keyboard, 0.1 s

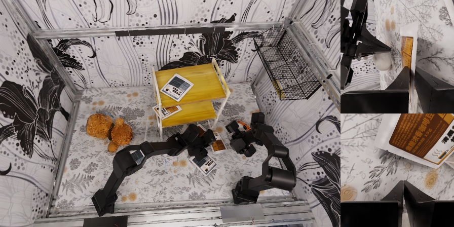R 322 927 406, -34 90 26, -57 -42 70, 0. L 205 908 380, 84 50 19, -49 86 -11, 4. Camera 971, 0 85 53, 100 0 0

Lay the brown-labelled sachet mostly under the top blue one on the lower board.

L> r2 s1 l1 x4
